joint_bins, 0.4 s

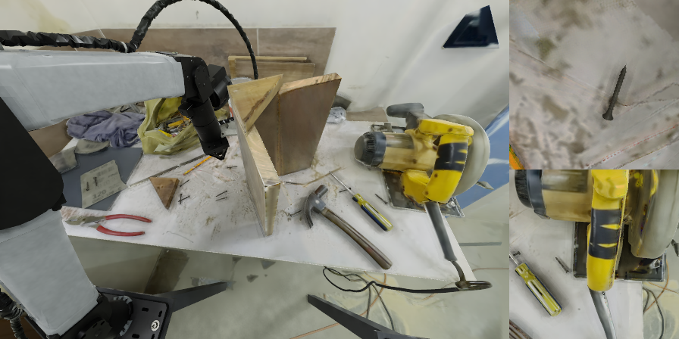R joints -13 78 98 -83 -7 -12, 279 -356 314, 46 1 -89, 0 -100 -1, 93. L joints -19 123 101 -65 1 41, 399 171 70, 3 -3 -100, -87 -50 -1, 17. Camera 112 12 457, 53 11 -84, 11 -99 -6

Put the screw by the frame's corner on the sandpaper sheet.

128 128 128 128 128 128 255 125 137 142 122 127 153 49
